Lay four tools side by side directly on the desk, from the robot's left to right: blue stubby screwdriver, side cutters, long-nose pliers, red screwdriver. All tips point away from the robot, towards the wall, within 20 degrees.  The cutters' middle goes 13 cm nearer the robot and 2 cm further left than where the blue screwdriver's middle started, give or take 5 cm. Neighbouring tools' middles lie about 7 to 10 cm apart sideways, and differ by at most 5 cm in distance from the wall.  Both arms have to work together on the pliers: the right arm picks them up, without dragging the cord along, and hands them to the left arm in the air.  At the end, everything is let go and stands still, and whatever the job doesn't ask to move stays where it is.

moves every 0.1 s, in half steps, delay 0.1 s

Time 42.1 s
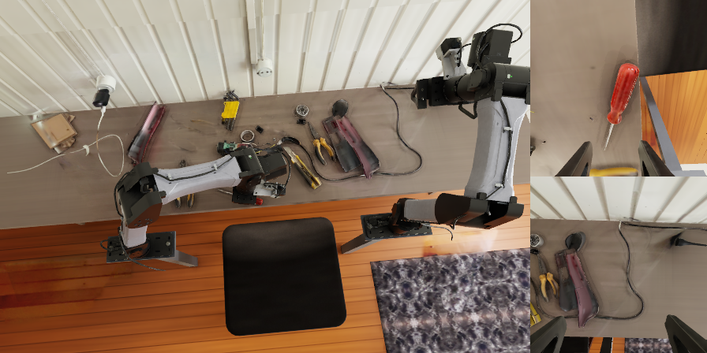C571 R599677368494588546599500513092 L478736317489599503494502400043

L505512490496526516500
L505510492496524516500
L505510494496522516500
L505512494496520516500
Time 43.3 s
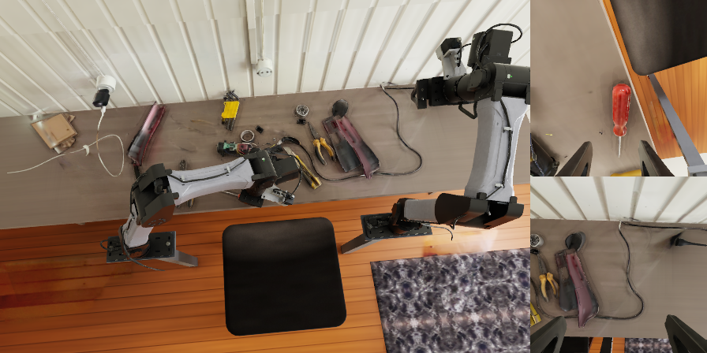C571 R599677368494588546599500513092 L484737316486599504474500403043

L492506495499502508500
L496500498
hold
hold
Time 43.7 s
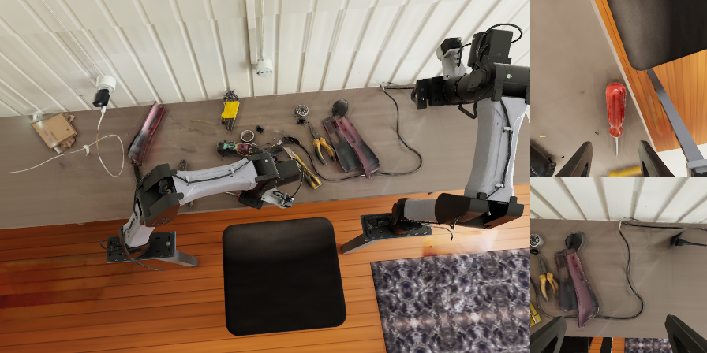C571 R599677368494588546599500513092 L483738315482598503473498404043

hold
hold
L504520502500500498506
L506534501500500498506
L508546503
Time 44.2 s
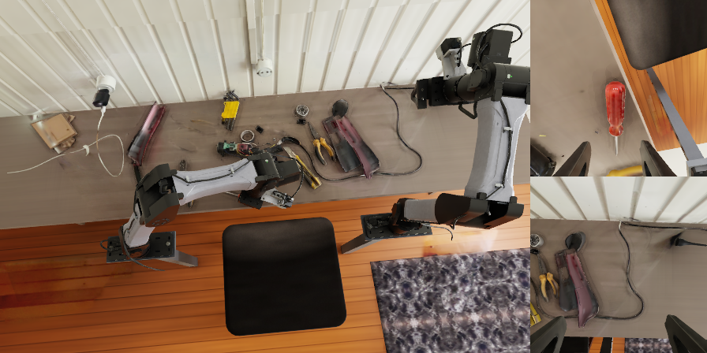C571 R599677368494588546599500513092 L483738316482598503473498404047

L506550501
L500552500
L496546500
L496540500
